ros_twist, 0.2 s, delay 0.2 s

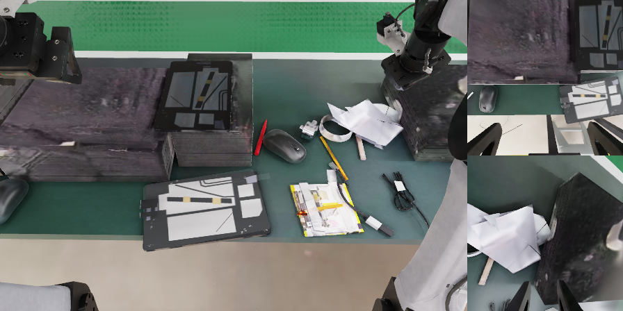R 480 -362 174, 46 -27 -85, 25 -87 42, 29. L 272 272 325, 50 -2 -87, 0 -100 2, 92. Camera -76 -1 567, 65 1 -76, 2 -100 0

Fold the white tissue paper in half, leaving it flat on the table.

finished: true
